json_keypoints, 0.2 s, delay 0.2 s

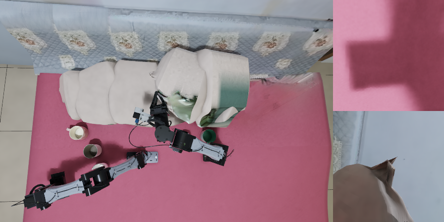R 299 170 477, 99 13 -4, 1 24 97, 24. L -122 688 86, 8 8 -99, 97 22 10, 92. Camera 117 200 1220, 15 -9 -98, -1 -100 9
{"right": {"points": [180.3, 154.9, 482.7, 298.9, 165.1, 455.9, 299.5, 175.8, 499.0]}, "left": {"points": [-131.7, 678.1, 205.5, -67.7, 699.9, 91.6, -176.3, 675.8, 80.8]}}

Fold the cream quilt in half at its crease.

{"right": {"points": [164.8, 199.2, 448.2, 279.3, 229.8, 427.2, 279.5, 235.8, 446.2]}, "left": {"points": [-131.6, 677.9, 205.5, -67.5, 700.0, 91.7, -176.4, 675.7, 80.9]}}
